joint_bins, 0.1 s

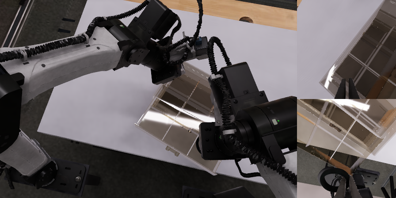R joints 27 59 58 -85 0 14, 130 -162 171, 6 4 -100, 23 -97 -2, 6. L joints -35 99 67 -25 22 32, 313 -63 119, 19 -59 -78, -96 -30 -1, 5. Camera 14 -40 709, 33 7 -94, 20 -98 0

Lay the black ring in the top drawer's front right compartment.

128 129 121 133 128 128 0 128 128 128 128 128 128 17
